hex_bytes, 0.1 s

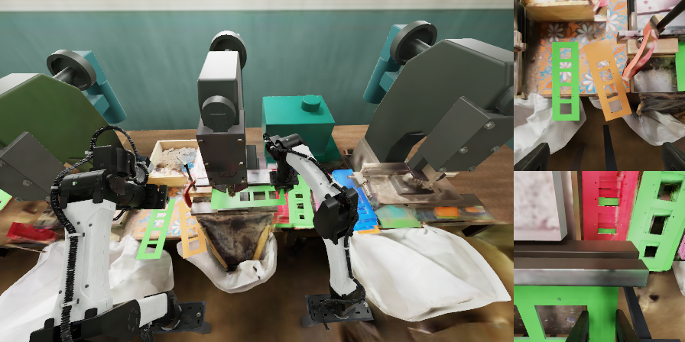R 102 658 469, 0 100 0, 100 0 6, 22. L -320 524 341, 0 89 46, 100 -1 2, 90. Camera 873, 0 75 66, 100 0 0

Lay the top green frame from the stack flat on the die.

800800805800800800FFF7A88A480D80B82C7FA35B
